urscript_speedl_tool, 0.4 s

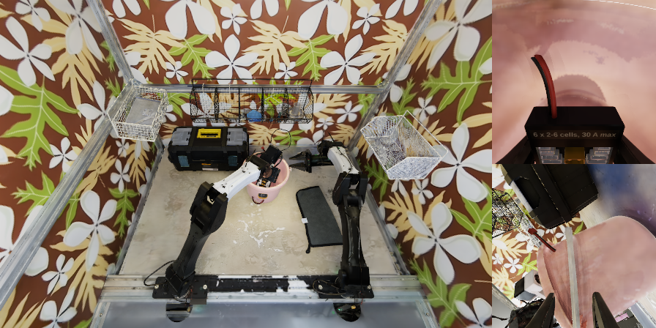R 225 754 624, -98 17 3, 14 86 -50, 32. L 105 777 575, 20 84 51, 91 2 -40, 67. Camera 894, 0 78 63, 100 0 0

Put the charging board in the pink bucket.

speedl(in_tool([0.000, 0.000, 0.000, 0.00, 0.00, 0.00]), a=5) # right
rq_move(166) # right
speedl(in_tool([-0.035, 0.001, 0.046, 0.00, 0.01, 0.00]), a=5) # left
rq_move(101) # left
